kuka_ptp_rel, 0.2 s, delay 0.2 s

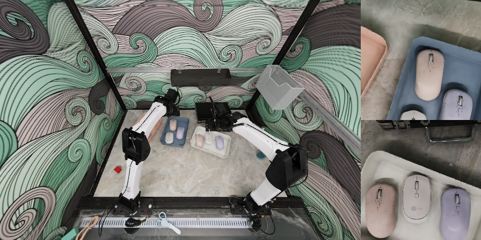R joints 26 100 86 -50 13 23, 396 -162 184, 49 -2 -87, -4 -100 0, 98. L joints -23 127 126 -62 -14 -25, 506 136 195, 52 5 -85, 10 -100 0, 97. Camera -60 56 796, 65 0 -76, 0 -100 0

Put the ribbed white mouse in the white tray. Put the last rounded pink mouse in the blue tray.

R: PTP_REL {A1 0.02, A2 0.01, A3 -0.01, A4 -0.03, A5 -0.07, A6 0.04}
R: GRIP(98.0)
L: GRIP(98.4)
